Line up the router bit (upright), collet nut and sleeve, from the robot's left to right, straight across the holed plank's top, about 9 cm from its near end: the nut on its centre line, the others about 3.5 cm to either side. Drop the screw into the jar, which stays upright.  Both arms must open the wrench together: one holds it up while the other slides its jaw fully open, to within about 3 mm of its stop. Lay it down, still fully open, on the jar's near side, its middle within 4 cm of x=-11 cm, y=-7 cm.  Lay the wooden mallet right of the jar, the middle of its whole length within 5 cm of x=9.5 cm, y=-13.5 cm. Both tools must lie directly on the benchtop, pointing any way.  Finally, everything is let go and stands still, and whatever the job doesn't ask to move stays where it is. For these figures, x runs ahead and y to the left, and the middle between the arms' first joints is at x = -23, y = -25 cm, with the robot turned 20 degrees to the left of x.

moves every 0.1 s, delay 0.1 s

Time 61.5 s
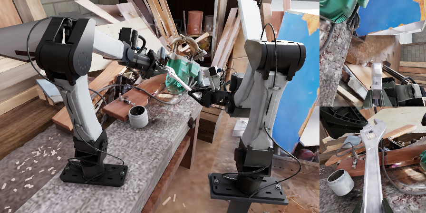C534 R528601430414507550550521584022 L505585443582542539549413491010

R503502504500503500490 L502501494
R503503504499503500490 L502502494
R503503503 L502502495
R502503503 L502502497
R502502502 L502501498
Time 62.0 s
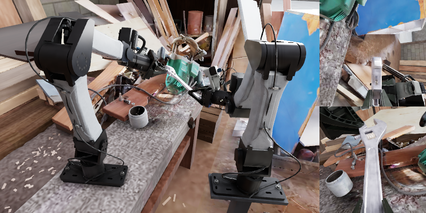C534 R528601430415507552552520583022 L505585442582542538549413490010

R501502502 L502501498
R501502501
R501502501
R501501501
R501501501
R501501501
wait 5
L501499500500500500527
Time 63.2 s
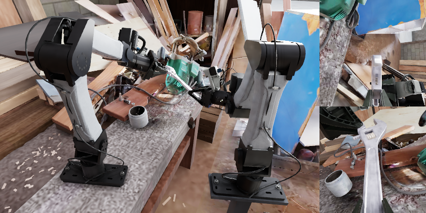C534 R528601430415507552552520583022 L505585442582542538549413490010

L501499501500500500527
R498498498 L493497503502498502514
R490489489504491501490 L480498510505493505500
R487487486505488501490 L468495515506491505500
R487487485505488502490 L460493518506491505500
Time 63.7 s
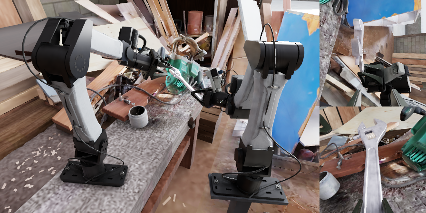C534 R532605435422511561562523575022 L507581436588538530542410492036

R486485481506488501490 L453497529508491510500
R486485477505489500490 L453497539512493514500
R487489477503491499490 L460495543517494515500
R483490471503491497490 L461504548518495518508
R480491465504490494490 L459514550516496521508
